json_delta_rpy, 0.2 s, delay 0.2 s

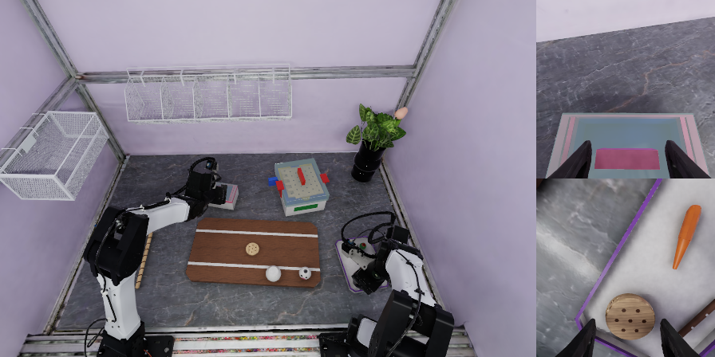R 182 -356 25, 16 14 -98, 64 -77 -1, 57. L 510 125 72, 77 -15 -62, -20 -98 -1, 64. Camera -118 -63 881, 64 -1 -77, -2 -100 -1

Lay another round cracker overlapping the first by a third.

{"right": {"position": {"x": 0.3, "y": 0.4, "z": 0.3}, "grip": 0.64}, "left": {"position": {"x": -7.1, "y": 1.1, "z": 27.7}, "rotation": {"roll": -0.1, "pitch": 0.1, "yaw": 0.0}, "grip": 0.72}}
